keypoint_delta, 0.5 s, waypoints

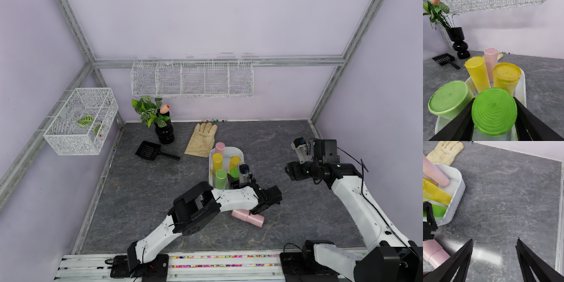R 330 688 435, -15 80 58, 96 -1 27, 62. L 100 763 449, -36 23 90, 93 5 35, 54. Camera 872, 0 77 64, 100 0 0

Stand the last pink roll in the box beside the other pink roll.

R500500500496500499504499501 L479402502512547485502540488
